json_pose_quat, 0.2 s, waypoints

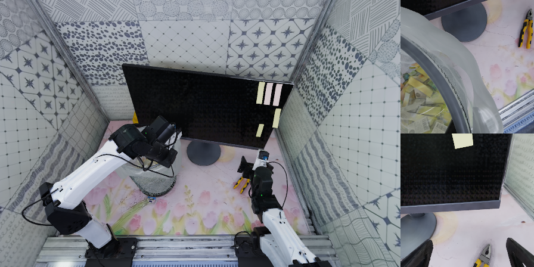R 317 -308 175, 95 -11 -29, -15 -98 -12, 88. L 263 47 289, 32 -23 -92, -52 -86 4, 11. Camera -103 -76 888, 63 1 -77, 0 -100 -2
{"right": {"position": [0.317, -0.308, 0.175], "rotation": [0.004, -0.797, 0.097, -0.596], "gripper": 0.088}, "left": {"position": [0.263, 0.047, 0.289], "rotation": [0.072, 0.944, -0.259, 0.191], "gripper": 0.011}}

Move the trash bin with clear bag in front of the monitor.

{"left": {"position": [0.259, 0.021, 0.305], "rotation": [0.070, 0.931, -0.281, 0.224], "gripper": 0.000}}
